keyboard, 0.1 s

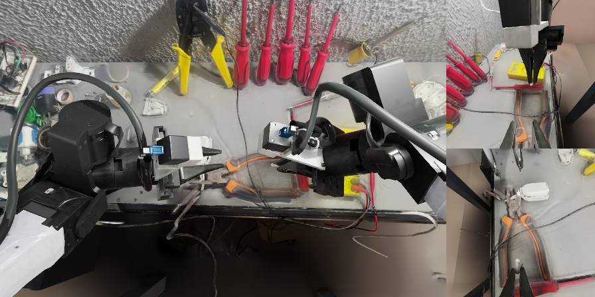R 72 508 80, -65 76 0, 13 11 98, 4. L -39 471 85, 94 31 13, 13 2 -99, 16. Camera 609, -5 98 21, 100 5 0

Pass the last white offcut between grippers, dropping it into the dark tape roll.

R> a8 q1 j1 x4
